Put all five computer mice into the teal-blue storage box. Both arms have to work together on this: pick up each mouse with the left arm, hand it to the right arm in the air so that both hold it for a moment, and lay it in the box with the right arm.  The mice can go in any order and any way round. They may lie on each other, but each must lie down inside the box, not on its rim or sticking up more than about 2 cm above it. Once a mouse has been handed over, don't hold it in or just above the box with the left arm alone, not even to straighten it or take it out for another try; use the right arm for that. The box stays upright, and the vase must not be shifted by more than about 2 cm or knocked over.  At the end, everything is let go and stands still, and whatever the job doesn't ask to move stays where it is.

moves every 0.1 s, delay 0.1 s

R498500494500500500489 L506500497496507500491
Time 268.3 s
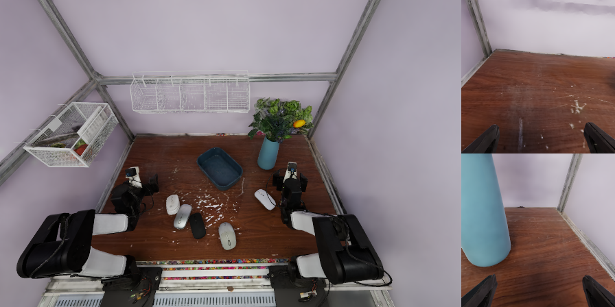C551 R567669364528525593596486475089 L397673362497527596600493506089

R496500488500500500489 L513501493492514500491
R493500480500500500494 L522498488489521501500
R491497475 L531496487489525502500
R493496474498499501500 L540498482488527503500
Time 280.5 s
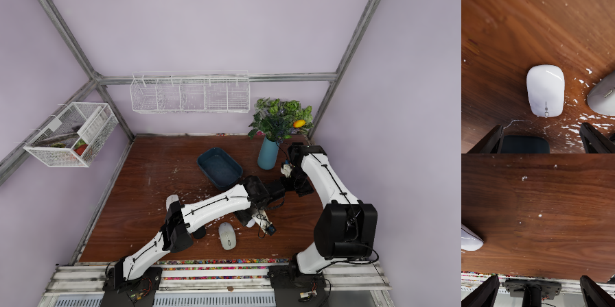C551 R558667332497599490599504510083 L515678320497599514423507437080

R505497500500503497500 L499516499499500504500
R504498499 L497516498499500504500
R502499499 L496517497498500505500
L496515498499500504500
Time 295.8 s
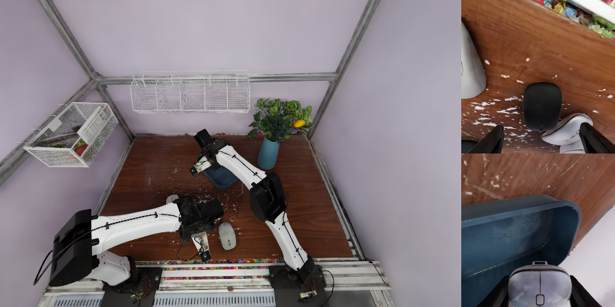C551 R474670384487587547441455567055 L464682303493599512408498460079

R497512500497494500490
R497512500497496500490
R498511501497497500490
R498511501
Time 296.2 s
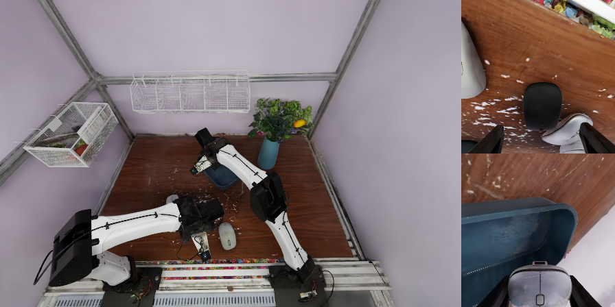C551 R473669384484587546436455563055 L464682303493599512408498460079

R499508502
R500501503
R500496503
R499494502
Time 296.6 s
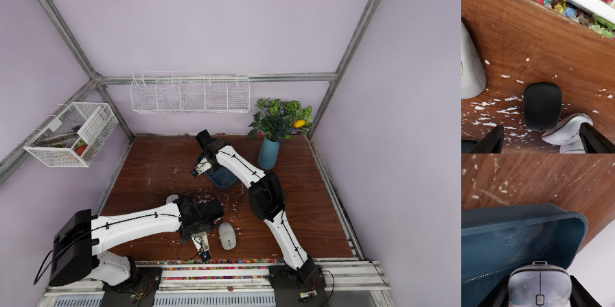C551 R472673384484589543435458563055 L464682303493599512408498460079

R498494502
R499495501
R499497501
hold
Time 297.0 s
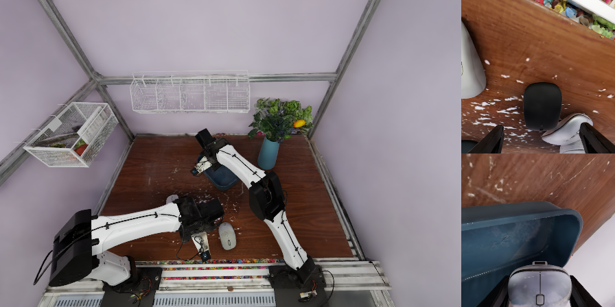C551 R472672384483588544436456563055 L464682303493599512408498460079

hold
R496510504500502501490 L499507501
R492520509499503502490 L498515502
R487532514499504503490 L497524503
R483540518499505505490 L497528503
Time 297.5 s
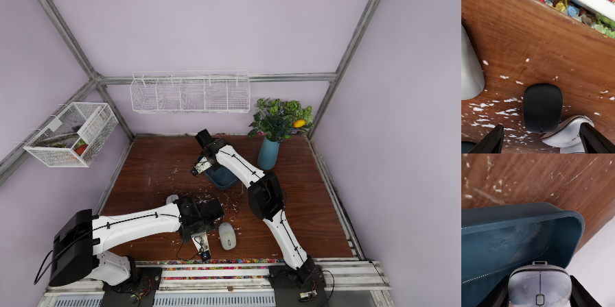C551 R471674385483589543436457563055 L463684303493599512409499459079

R487529513499504504490 L500521503
R488522513500505505490 L501519503
R488515514501505507490 L502517504
R488511513501504507490 L500518503
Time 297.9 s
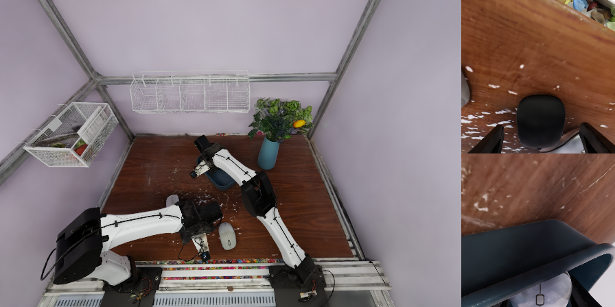C551 R468686389484590541438458566055 L462690304493599512409499459079

R490513511501503505490 L499517502
R494512508500503503490 L500513502
R496508507500503503490 L500510501
R497504506501502503490 L499508501500501502485
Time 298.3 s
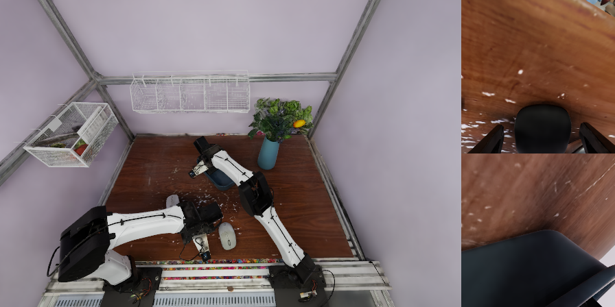C551 R466690391482589542440456567055 L462693305494599512409499459079

R498501504501502502490 L498507500500501502485
R498501503 L497507499500501502492
R499501503 L497505499
R499501503 L497505499
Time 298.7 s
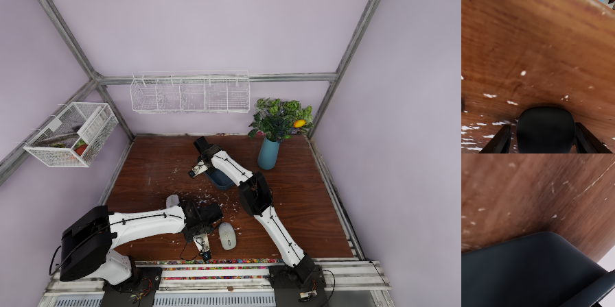C551 R465690392482589542441456567055 L463694305494599513409500459065

R499501503 L498504500
R499501502500501501514 L499503500500500502471
R499501502500501501508 L499502500500500501471
R500501501500501501506 L499501500500500501482
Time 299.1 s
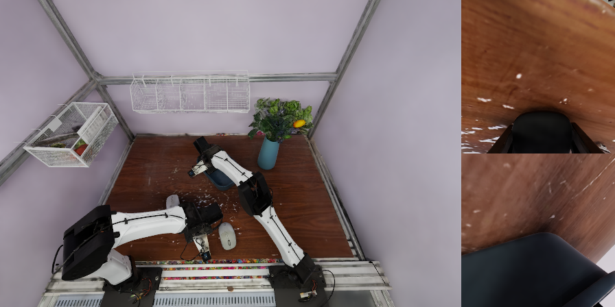C551 R465690392481588543442455568061 L462695305493599513409499459055

L499501500500500501482
R502503498 L499501500500500501482
R502504497
R502504497
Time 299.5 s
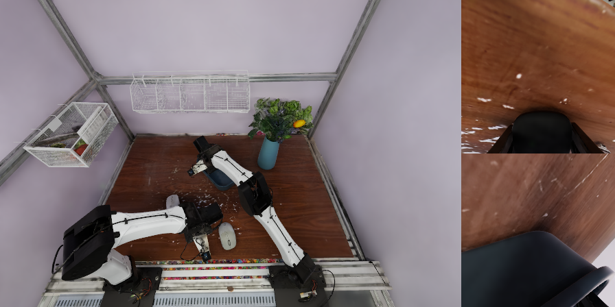C551 R465690393480588544443453568064 L462695305493599513409499459054

R505492493 L500493499
R508479489 L500486497
R512460484499504499500 L501476496
R515437482500509500500 L503467497
R517428476501516501520 L506461497501501498490
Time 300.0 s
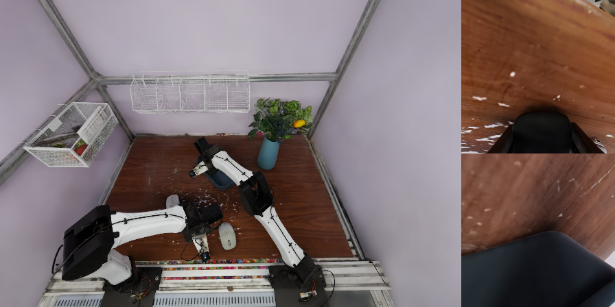C551 R467690390483590541444457571064 L462694304490599512409496460054

R520427472501522501520 L506459497502502497490
R522438464499524499511 L507461497502502497490
R521451457496524497500 L508464498502503498490
R519465462496520497500 L507471499502503498490
